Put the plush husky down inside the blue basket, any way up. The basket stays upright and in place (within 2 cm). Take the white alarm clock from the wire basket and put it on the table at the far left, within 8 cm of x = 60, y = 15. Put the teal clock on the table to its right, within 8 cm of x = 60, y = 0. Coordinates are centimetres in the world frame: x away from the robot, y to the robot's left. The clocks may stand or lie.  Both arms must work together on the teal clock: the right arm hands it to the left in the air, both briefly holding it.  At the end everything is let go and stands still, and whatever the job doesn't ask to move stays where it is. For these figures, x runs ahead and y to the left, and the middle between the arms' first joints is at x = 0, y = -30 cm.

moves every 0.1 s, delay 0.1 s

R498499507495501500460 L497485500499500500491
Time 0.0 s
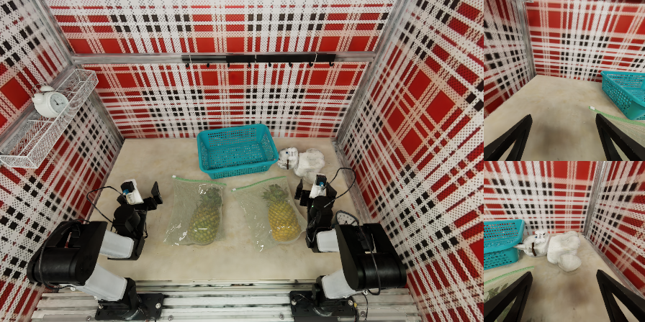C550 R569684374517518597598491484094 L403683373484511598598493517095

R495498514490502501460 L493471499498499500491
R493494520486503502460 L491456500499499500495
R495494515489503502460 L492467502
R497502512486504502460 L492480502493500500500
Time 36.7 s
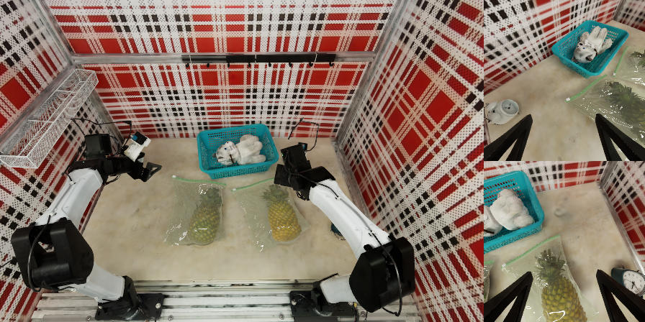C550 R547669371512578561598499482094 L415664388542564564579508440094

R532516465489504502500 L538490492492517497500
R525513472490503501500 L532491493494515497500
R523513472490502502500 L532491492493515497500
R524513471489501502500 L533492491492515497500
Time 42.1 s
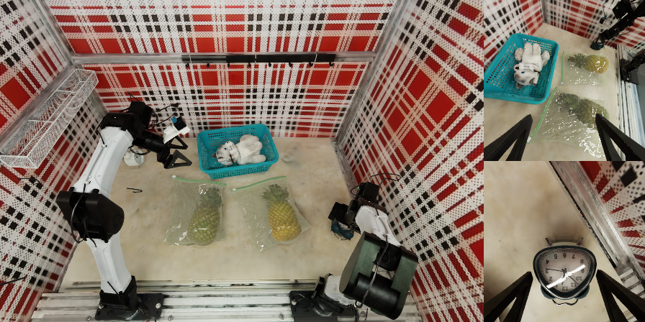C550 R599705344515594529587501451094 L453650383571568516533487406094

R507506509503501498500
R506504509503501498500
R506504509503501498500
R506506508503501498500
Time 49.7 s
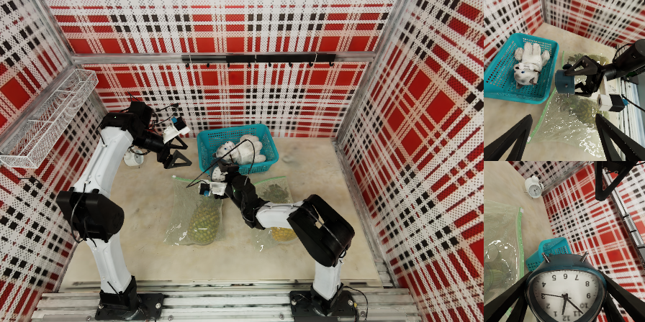C550 R475674380444518581521409535088 L453650383571568516533487406094

R481462500513493506490
R481462500513494506490
R481464500512494505490
R484465500512494506490
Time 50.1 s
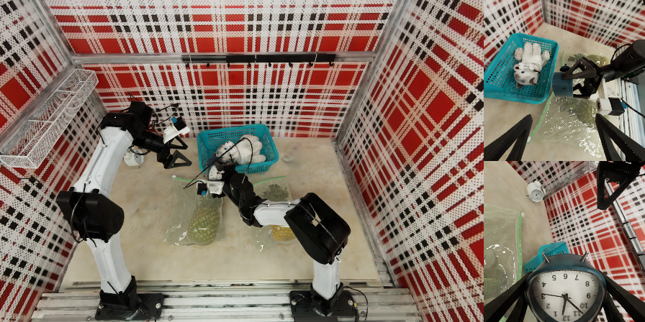C550 R472674380442517579519408534088 L453650383571568516533487406094

R487464499511495506490
R490465498510496506490
R491465498510497507490
R491465499510497507490
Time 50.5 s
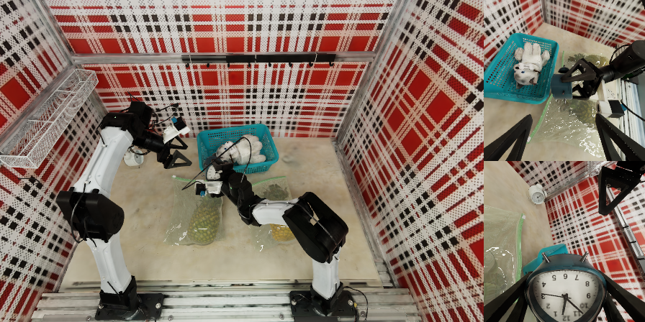C550 R470673381440517578517407533088 L453650383571568515533487406094

R492465499510497507490
R493468499509498507490
R495474498508498506490
R497482498505499504490
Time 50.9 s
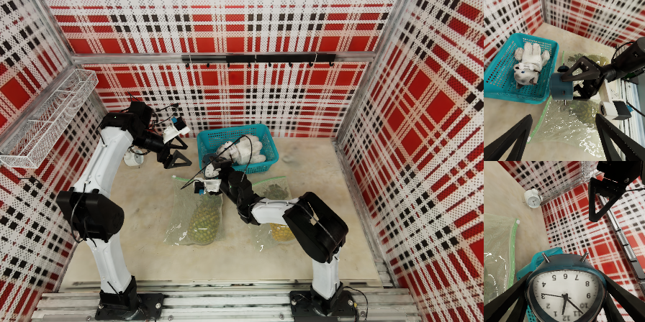C550 R468669381438511578519406529088 L453650383571568515533487406094

R499488499503500503490
R501493500
R501496500
R502497500
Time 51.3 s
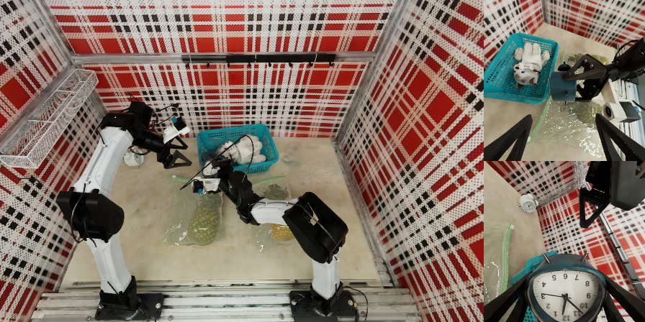C550 R468666380437506577522406526088 L453650383571568515533487406094

R502498500
R502499500
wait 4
L510510501
L521521503
L522521503
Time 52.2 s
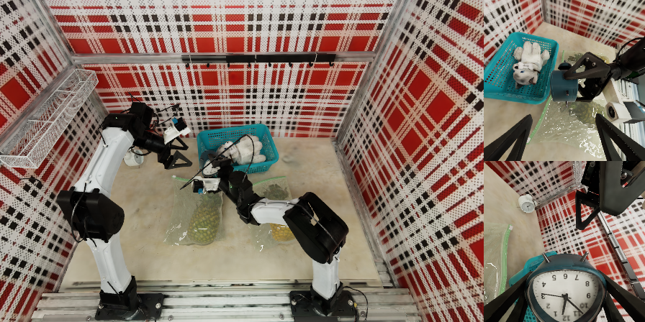C550 R468665380437506577522406525088 L454653383571569514533485407094

R500502500 L524512506505499499500
R500503500 L521502510508498499500
R500503500 L520500509508498499500
R500503500 L517494508508498499500
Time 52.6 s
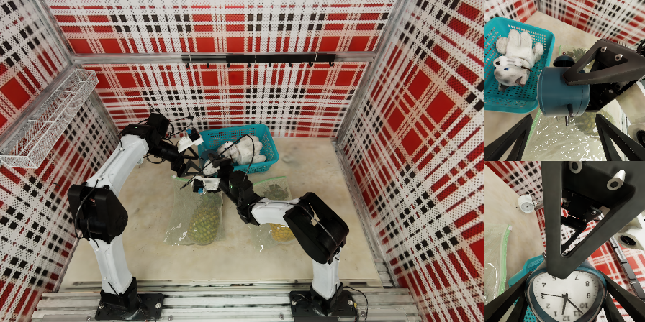C550 R468664380437505577523406525088 L462665383571570510531481407094

R500503500 L514493507507498498500
R500503500 L511492506506498499500
R500503500 L510491505506498499500
R500503500 L509491504505498499500
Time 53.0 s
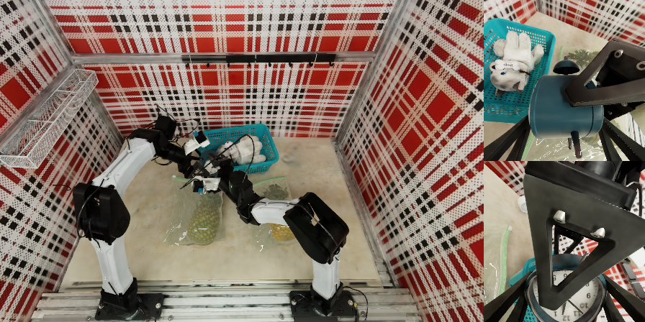C550 R468664380437505577523406525088 L466668384571570512531483407094

R500503500 L507491503505498499500
R500502500 L506491503504498499500
R500502500 L506491503505498499500
L507490503504499499500
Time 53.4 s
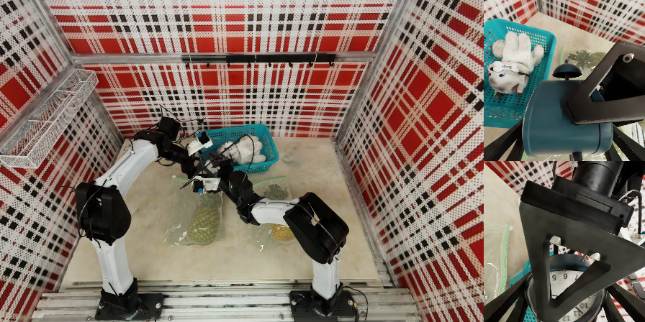C550 R468665380437506577522406525088 L469669385571569512532484407094

L506491502504499499500
L505489502504499499500
L503489503504499499460
L502489502504499499460
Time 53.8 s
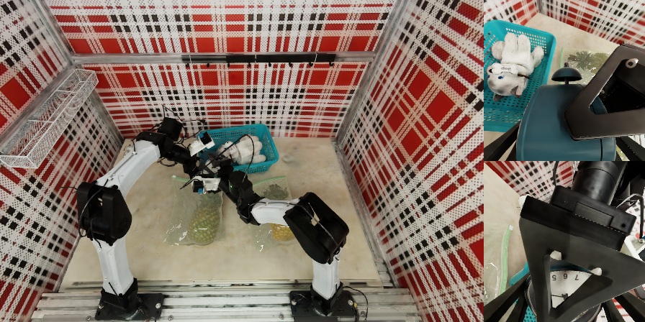C550 R468665380437506577522406526088 L470669385571569513532484407085

L501490501504499499460
L501490502504499499460
L501489502504499499460
L500488502504499499460
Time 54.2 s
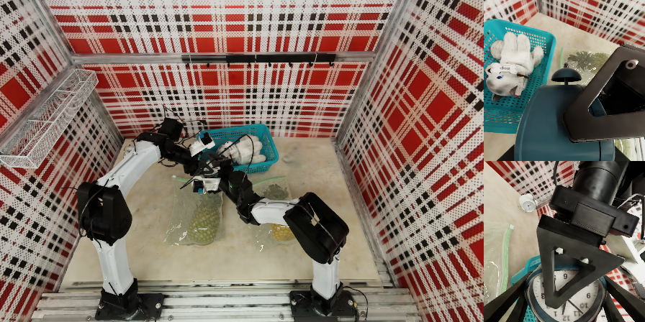C550 R468665380437507578522406526088 L470670385571569513532484407055

L500488502504499499490
L500489502504499499490
L500490501503500499490
R500502500 L501492501
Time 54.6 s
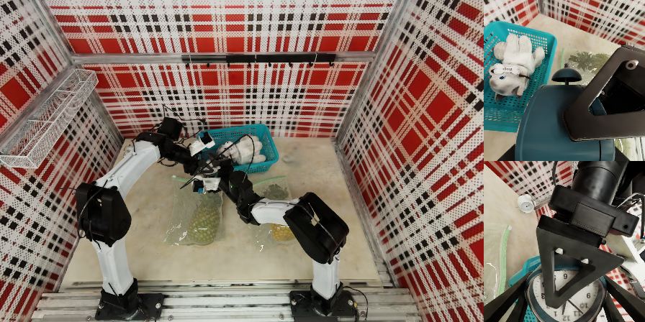C550 R468664380437505578523406525088 L470669385571569514533485407055

R500504500 L501494501
R500504500 L501494501
R500504500 L501494501
R500504500 L501494501
R500504500 L501495501
R500504500 L502495501
R500504500 L502495501
R500504500 L502495501
R500504500 L501495501
R500505500 L501496501
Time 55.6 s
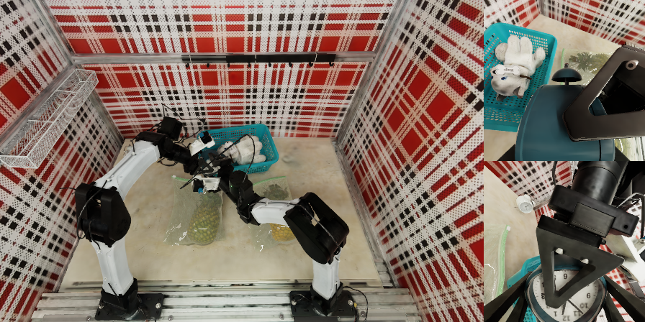C550 R468664380437504578523406524088 L470668385570569515533486407055

R500505500 L501497500
R500506500 L502497500
R500506500 L501498500
R500506500 L501498500
R499506500 L501498500
R500506500 L501498500
R500506500 L501498500
R500506500 L501498500
R500505500 L501498500
R499505500 L501498500
R500505500499500499514 L501498500
R500506500499500499507 L501498500
